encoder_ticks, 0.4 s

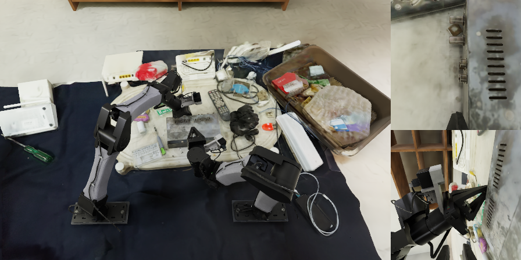R joints 60 95 28 53 51 102, 292 -55 129, 97 14 -18, -18 -1 -98, 15. L joints -31 138 114 -44 30 46, 428 -36 42, 1 -58 -81, -99 -10 6, 0. Camera -115 -49 916, 46 -1 -89, -1 -100 1
2733,3131,2365,2647,2625,3212,15,1701,3616,3346,1544,2393,2575,0

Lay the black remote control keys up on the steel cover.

2733,3131,2365,2647,2622,3212,15,1707,3598,3367,1558,2416,2584,0
